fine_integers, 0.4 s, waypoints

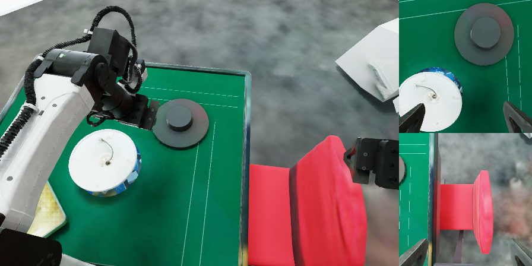R 283 -273 320, 49 0 -87, 2 -100 2, 94. L 377 210 204, 29 -4 -96, -12 -99 0, 94. Camera 93 10 698, 47 6 -88, 14 -99 0
28254,-27269,31978,30294,379,7876,9400,37696,20981,20391,30825,-1896,4612,9400

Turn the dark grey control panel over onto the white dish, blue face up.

28253,-27268,31979,30294,379,7876,9400,48469,15205,9660,31035,-2610,2280,9400
